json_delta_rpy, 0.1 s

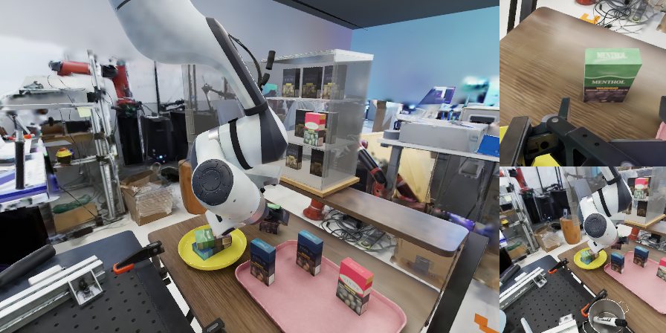R 623 75 79, 68 40 -62, 50 -86 0, 86. Camera 230 -364 427, 58 75 -32, 79 -61 0

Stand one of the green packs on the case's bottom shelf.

{"arm": {"position": {"x": 7.5, "y": 4.4, "z": -5.1}, "grip": 1.00}}
